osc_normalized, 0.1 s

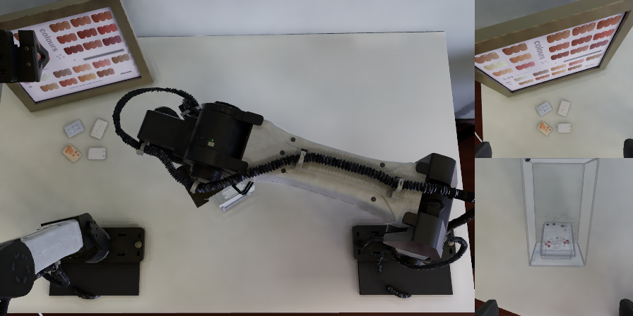R 119 37 174, 3 2 -100, 51 -86 0, 86. L 278 350 296, 44 -3 -90, -3 -100 1, 93. Camera 2 0 851, 20 2 -98, -1 -100 -3

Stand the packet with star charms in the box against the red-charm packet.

[-0.003, -0.004, -0.004, -0.005, 0.002, 0.004, -1.00, 0.000, 0.000, 0.000, 0.000, 0.000, 0.000, -1.00]
